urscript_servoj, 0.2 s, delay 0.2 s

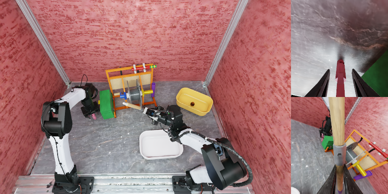R joints 23 79 32 38 -34 -37, 325 -64 208, 54 83 -14, 75 -40 53, 16. L joints -4 122 94 -62 0 -35, 400 283 39, -2 1 -100, 52 -85 -2, 51. Camera -131 -60 883, 63 -1 -77, -1 -100 0
servoj([0.3988, 1.3822, 0.5616, 0.6612, -0.5873, -0.6403]) # right
rq_move(212) # right
servoj([-0.0658, 2.1246, 1.6343, -1.0894, -0.0075, -0.6064]) # left
rq_move(115) # left

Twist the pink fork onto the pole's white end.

rq_move(255) # right
servoj([-0.0578, 2.1296, 1.6379, -1.0951, 0.0071, -0.6075]) # left
rq_move(227) # left
